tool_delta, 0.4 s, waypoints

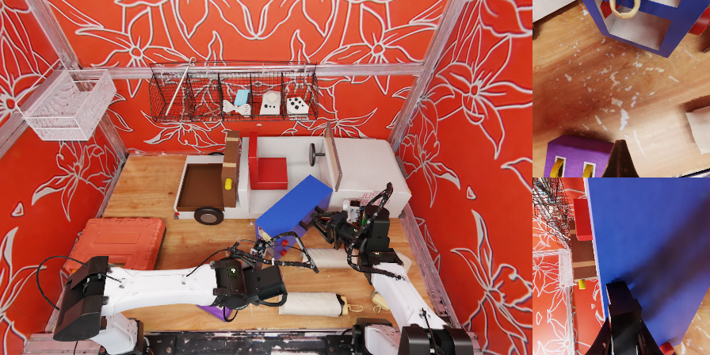R 135 695 429, -73 29 62, 20 96 -20, 21. L -57 763 281, 5 86 50, 92 16 -36, 0. Camera 874, -1 76 65, 100 1 0

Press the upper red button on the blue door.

R500500500500500500479 L568540481498552484500
